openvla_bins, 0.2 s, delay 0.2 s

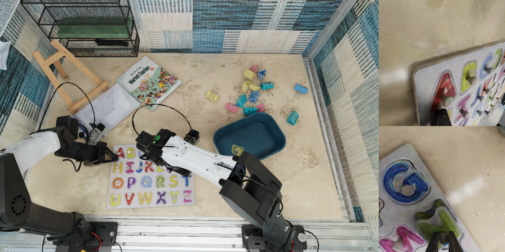R -12 138 763, 27 31 91, 85 36 -38, 9. L -273 118 793, 65 28 70, 76 -31 -58, 0. Camera 791, -1 -40 -92

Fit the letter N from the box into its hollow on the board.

128 128 128 128 128 128 6 128 128 128 128 128 127 0
